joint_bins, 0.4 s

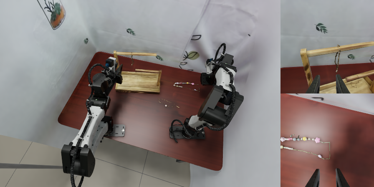R joints -26 81 58 -47 -10 -25, 287 -339 104, 36 1 -93, 0 -100 -1, 26. L joints -6 36 19 14 12 0, 290 162 238, 95 -32 -6, -32 -95 1, 25. Camera -198 25 862, 46 2 -89, 3 -100 -1

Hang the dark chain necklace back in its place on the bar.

128 128 128 128 128 128 71 152 119 142 99 157 136 70
